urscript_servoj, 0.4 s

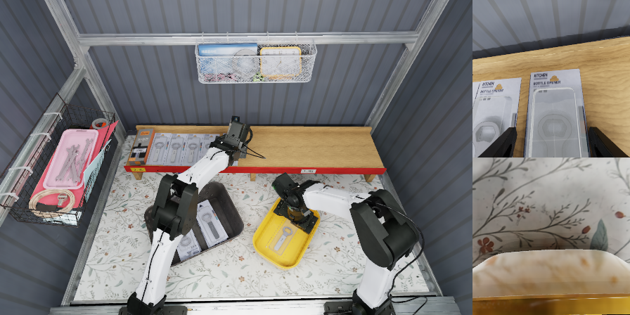R joints 31 106 63 -42 12 68, 302 -159 16, 16 -13 -98, -61 -79 0, 87. L joints -28 136 117 -28 -25 -10, 576 70 120, 74 6 -67, -7 -98 -17, 76. Camera -107 54 902, 62 -1 -78, -2 -100 -1
servoj([0.5478, 1.8546, 1.0951, -0.7338, 0.2055, 1.1919]) # right
rq_move(18) # right
servoj([-0.4972, 2.3673, 2.0344, -0.4835, -0.4311, -0.1661]) # left
rq_move(48) # left

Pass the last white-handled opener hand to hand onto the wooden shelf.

servoj([0.5431, 1.8543, 1.0767, -0.7181, 0.2044, 1.1908]) # right
servoj([-0.4788, 2.3411, 2.0184, -0.5299, -0.4397, -0.1414]) # left
rq_move(49) # left
